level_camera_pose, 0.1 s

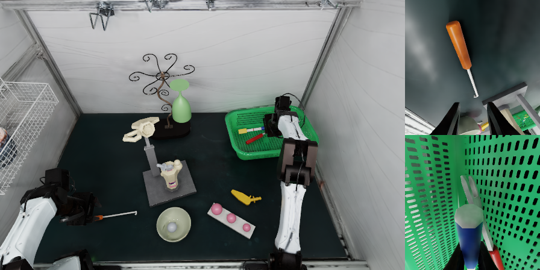R 309 824 750, -4 83 56, 14 56 -81, 18. L -370 794 326, 26 93 25, 2 -27 96, 38. Camera 878, 0 76 65, 100 0 0
R577706437496583556514556419018 L408699331526593525502473596038

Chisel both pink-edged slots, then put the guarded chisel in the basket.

R577707437495583556514556418000 L403701330519596523490479597039
